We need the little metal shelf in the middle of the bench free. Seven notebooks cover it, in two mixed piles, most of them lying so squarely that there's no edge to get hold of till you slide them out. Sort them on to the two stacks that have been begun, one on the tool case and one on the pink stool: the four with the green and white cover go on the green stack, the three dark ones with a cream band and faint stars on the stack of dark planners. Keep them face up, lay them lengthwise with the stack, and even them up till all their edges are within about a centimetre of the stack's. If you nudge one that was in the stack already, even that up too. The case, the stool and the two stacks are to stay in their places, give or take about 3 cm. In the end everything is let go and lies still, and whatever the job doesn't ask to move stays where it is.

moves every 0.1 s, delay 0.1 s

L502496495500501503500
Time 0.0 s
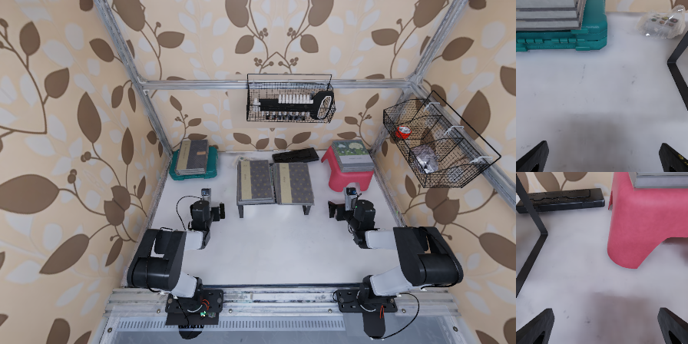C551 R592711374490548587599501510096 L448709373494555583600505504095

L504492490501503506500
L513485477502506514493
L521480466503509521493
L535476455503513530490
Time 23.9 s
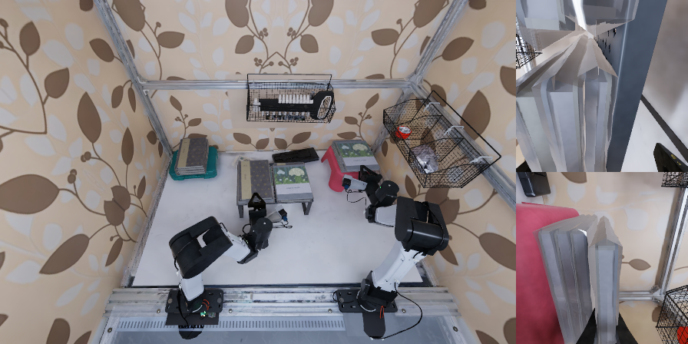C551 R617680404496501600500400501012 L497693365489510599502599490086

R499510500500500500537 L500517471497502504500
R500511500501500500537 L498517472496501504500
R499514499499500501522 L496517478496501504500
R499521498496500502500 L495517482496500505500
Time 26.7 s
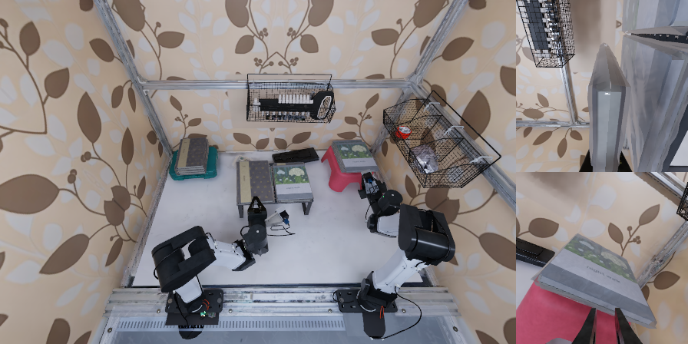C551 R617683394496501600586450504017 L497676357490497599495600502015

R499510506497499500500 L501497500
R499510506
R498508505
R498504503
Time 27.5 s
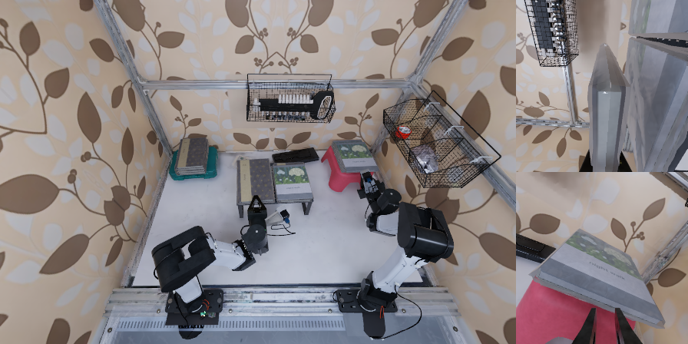C551 R617685395495504600587451506017 L497675357490496599498600504015

hold
hold
hold
R500500505 L494499501
R499500510501499500500 L488496503
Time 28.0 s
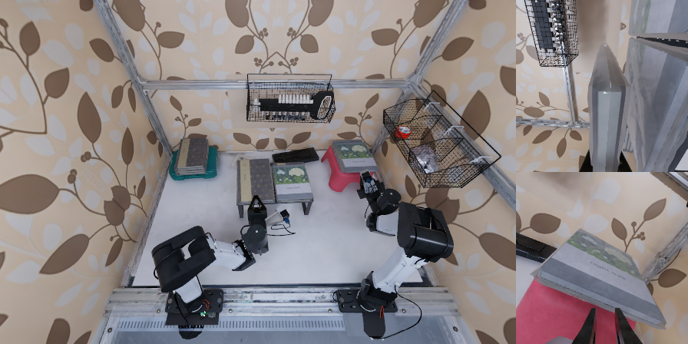C551 R617685395495504600586450506017 L497675357490496599498600504015

R499500518 L472493509
R499500522502498500500 L458493514498500500490
R499499521 L443496523497501501490
R499499519502499501500 L437499530496503501490
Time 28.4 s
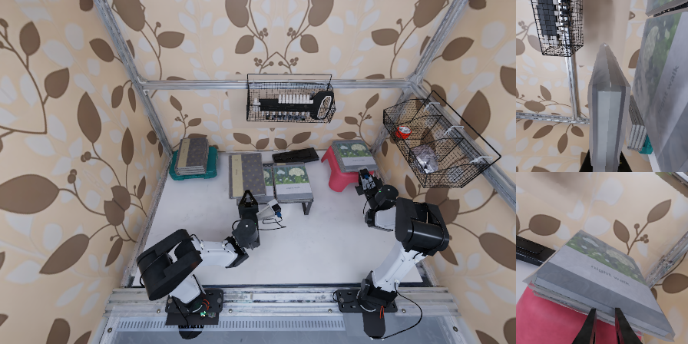C551 R617686402493503600586450507017 L484669363486494599501600507015

R499498513 L437506536495505502490
R500498509 L442512539494508502490
R501498504 L449520542493510502490
R501499502 L453522544494511501490
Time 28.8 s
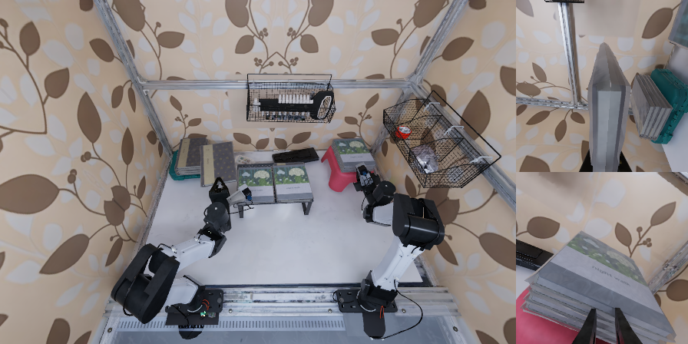C551 R616686406492502600586449508017 L456668376480495598499600505015

R500499494500500500500 L457523548496512500490
R499498488500500499500 L458519553499511499490
R490498473500501496500 L458514553503510498490
R482496460500501492500 L458508553507509499490
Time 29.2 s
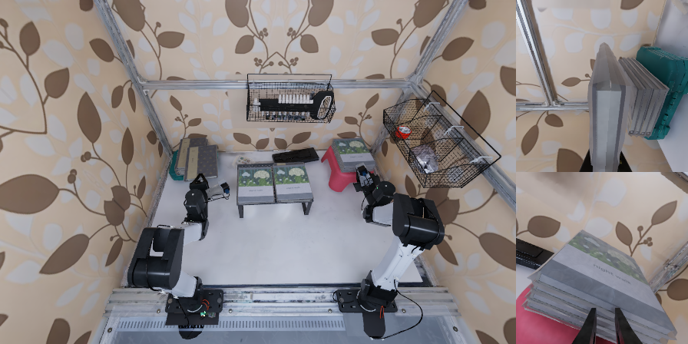C551 R616688405492503600586450509017 L437680389482507598498600493015

R468488448501502487500 L461504550510508500490
R459481444504502483500 L463504546511507501490
R453483442503503480508 L472503538510506502490
R453489443502504479508 L479503532509506502490
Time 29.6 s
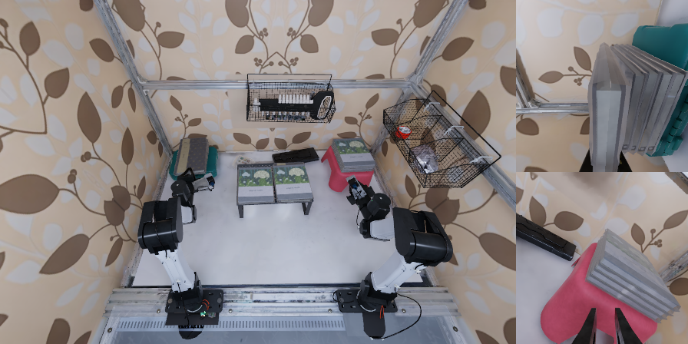C551 R603688388490508599579441513018 L420689405485507599500600493015

R453495445501506478513 L489500522508505502490
R454502447498508478509 L496499516508504502490
R456507452497509479513 L500496508507502502490
R460509456496511479508 L501494505506501501490
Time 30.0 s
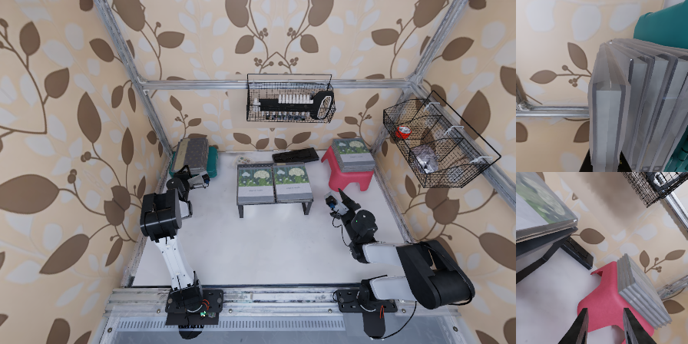C551 R579683370484507599565425515034 L415693412489504599499600496015

R461512462495512478513 L501492502505500501490
R459513465496512477509 L500492502505500501490
R457509473498513477513 L500492502505500501490
R452503481500513478509 L500492502505500501490
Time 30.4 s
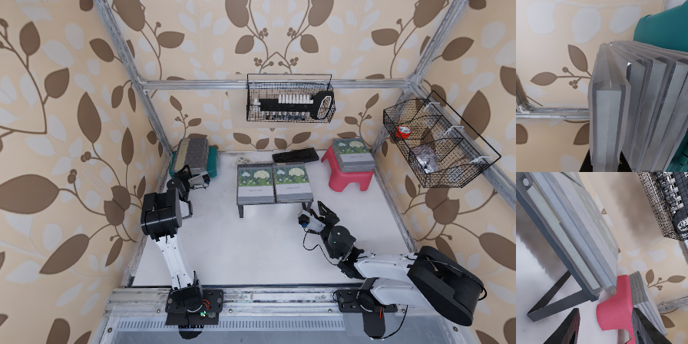C551 R553686355483514597543412520051 L415693412490503599499600497015

R449499488501512480513 L499493502504500501490
R446497492502511481509 L500495501
R444498497502509481512 L500497501
R442500499502507481508
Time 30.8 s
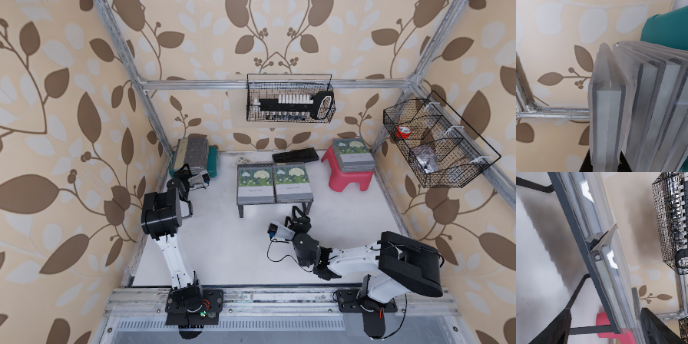C551 R531685351487515598528406518065 L415691413490499600498600501015

R446501503501506482505
R450502505501505482500 L500502500
R460502507500505484500 L500502500
R468503508500504484500
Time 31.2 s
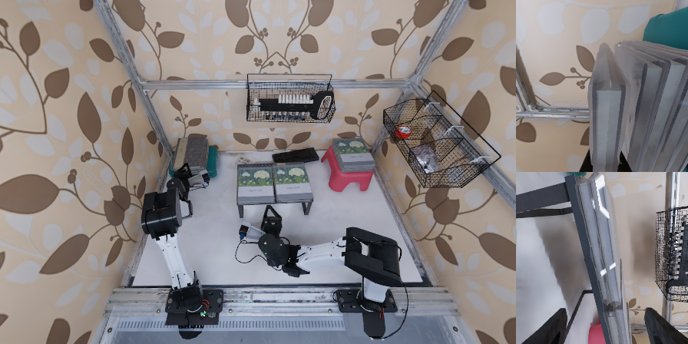C551 R506685352491515598512402516071 L415691413490498599498600501015

R482503509500503487500
R492503510500503489500 L500502500
R500503507500503492500
R503501506500503495500
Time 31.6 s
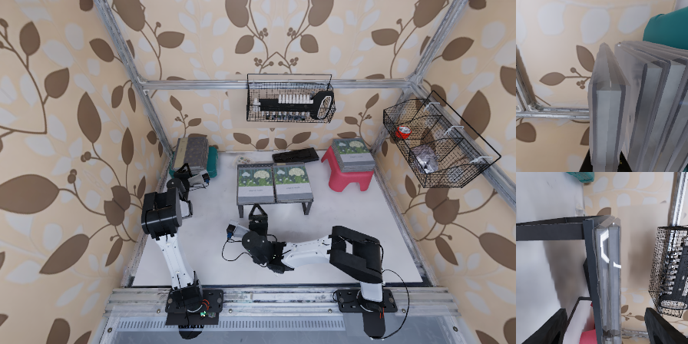C551 R500685353492516598503401516071 L415691413490498599498600501015

R505501504500503497500
R506500503501503498500
R506500503501503499500
R505499504501503499500
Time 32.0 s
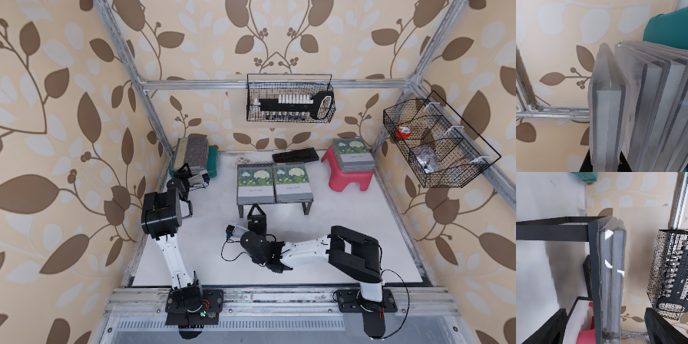C551 R499685353493516598499401516071 L415691413490498599498600501015

R505499503
R504499503
R503499503
R502499502
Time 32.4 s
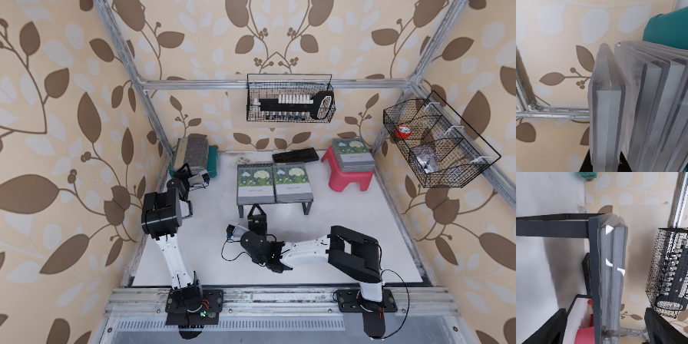C551 R500685354495516599499401516071 L415691413490499600498600501015

hold
hold
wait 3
R499501507 L500503500
R499502513 L500506500
